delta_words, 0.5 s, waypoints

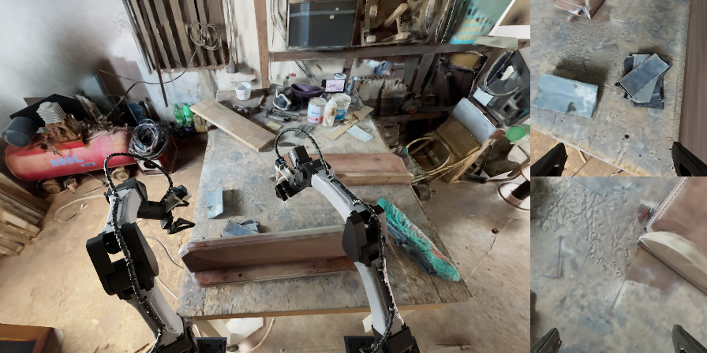R 74 757 606, -30 88 38, 79 1 62, 92. L -282 711 464, 69 66 30, 40 -1 -92, 92. Camera 872, -2 75 67, 100 2 0

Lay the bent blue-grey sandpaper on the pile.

R up 7 tipleft 1 open 1 L right 0 tipaway 0 open 1
